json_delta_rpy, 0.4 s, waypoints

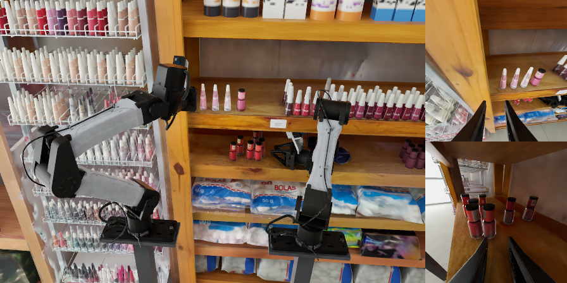R 420 -166 32, 43 90 -6, 90 -43 2, 34. L 269 133 312, 96 -9 -26, -9 -100 1, 32. Camera -695 -38 749, 85 8 -53, 9 -100 0

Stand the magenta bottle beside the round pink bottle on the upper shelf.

{"right": {"position": {"x": 45.3, "y": -0.7, "z": 5.0}, "rotation": {"roll": 0.4, "pitch": 1.0, "yaw": -5.7}, "grip": 0.35}, "left": {"position": {"x": 0.0, "y": 0.1, "z": 0.2}, "rotation": {"roll": 0.0, "pitch": 0.0, "yaw": -0.2}, "grip": 0.35}}
